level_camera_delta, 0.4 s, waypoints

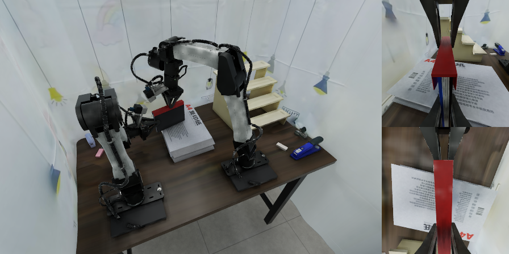R -96 490 665, -12 99 -11, -57 2 82, 18. L -156 551 622, 82 7 57, 57 -2 -82, 12. Camera 678, -1 68 73, 100 1 0

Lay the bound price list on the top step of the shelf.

R503506502501501498522 L500500500500500501488
